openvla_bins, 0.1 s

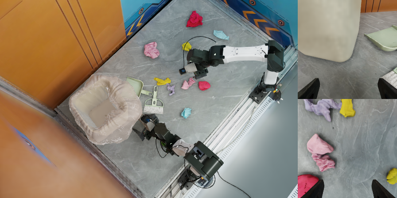R 233 -157 1416, -29 17 94, -37 -93 5, 76. L -47 124 1363, -76 -37 54, 58 -75 32, 92. Camera 1410, 1 -26 -97

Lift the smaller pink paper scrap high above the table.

125 133 128 127 132 120 206 128 128 128 128 128 128 255
